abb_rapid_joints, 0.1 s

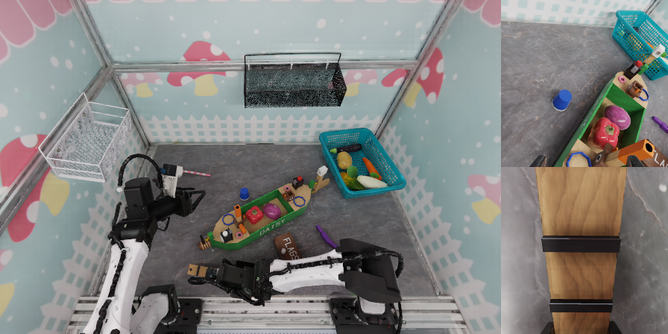R joints 83 107 65 -24 16 -4, 94 100 41, 32 35 -88, 95 -16 28, 30. L joints 6 53 45 -24 44 -3, 289 219 256, 68 -62 -39, -47 -78 42, 48. Camera -118 47 886, 63 0 -78, 0 -100 0
T_ROB_R: MoveAbsJ [83.3,107.3,64.8,-23.7,15.9,-3.8], vmax, fine, tool0;
T_ROB_R: g_MoveTo 29.6;
T_ROB_L: MoveAbsJ [6.1,53.0,45.0,-24.3,43.6,-2.9], vmax, fine, tool0;
T_ROB_L: g_MoveTo 47.8;

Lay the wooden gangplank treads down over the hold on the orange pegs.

T_ROB_R: MoveAbsJ [86.6,97.2,50.7,-1.9,23.9,0.4], vmax, fine, tool0;
T_ROB_R: g_MoveTo 0.0;
T_ROB_L: MoveAbsJ [5.9,52.0,40.9,-3.7,54.7,-16.8], vmax, fine, tool0;
T_ROB_L: g_MoveTo 47.4;
